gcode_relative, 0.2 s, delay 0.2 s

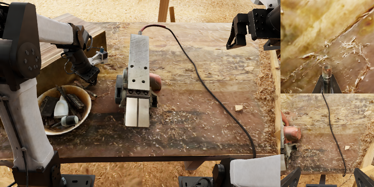R 277 -272 309, 46 2 -89, 0 -100 -2, 95. L 401 198 24, 13 -14 -98, -60 -80 3, 14. Camera -77 1 542, 63 -1 -77, 1 -100 2

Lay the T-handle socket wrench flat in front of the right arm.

T1 G91 G1 X-2.6 Y-7.4 Z0.0 A0.0 B0.0 C-2.2 S94.6
T2 G91 G1 X-3.6 Y-10.1 Z18.8 A-0.1 B-0.4 C-0.2 S7.3
